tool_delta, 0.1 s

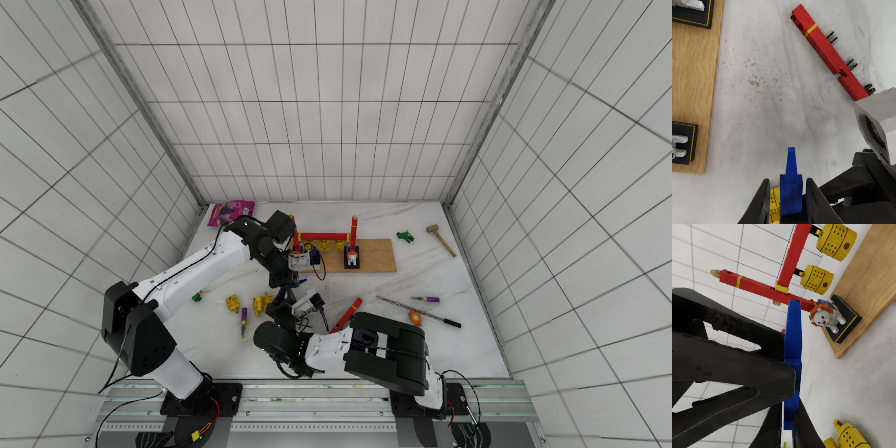R -156 663 304, -14 12 98, 35 94 -7, 7. L -125 643 316, 35 94 -5, 16 -11 -98, 28. Camera 794, -1 77 64, 100 1 0

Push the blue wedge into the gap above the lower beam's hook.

R500500500500500500493 L500499498500500500501
